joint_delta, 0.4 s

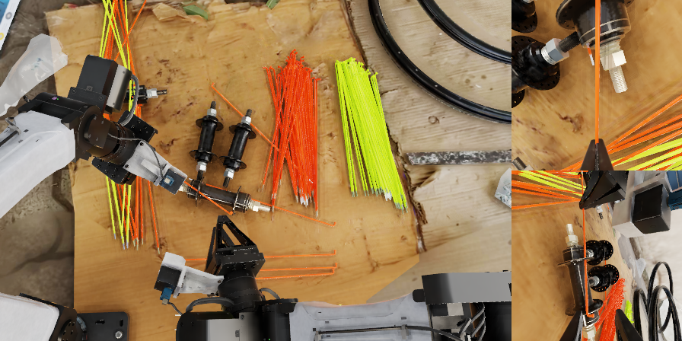R joints 90 126 76 -1 68 -17, 154 104 81, 92 24 -30, 36 -32 87, 30. L joints -18 92 55 -41 13 109, 287 228 50, 13 -28 -95, -77 58 -27, 2. Camera 4 54 802, 32 -1 -95, -3 -100 0

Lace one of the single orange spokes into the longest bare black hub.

R500500500500500500501 L525510527476498530498
